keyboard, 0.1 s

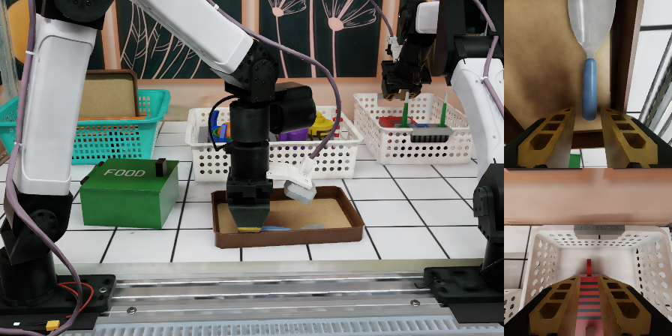R 341 305 1225, -3 80 60, 100 0 5, 22. L -3 384 730, 1 100 0, -2 0 -100, 29. Camera 403, 0 37 93, 100 0 0

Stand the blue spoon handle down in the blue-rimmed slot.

R> a1 r1 w1
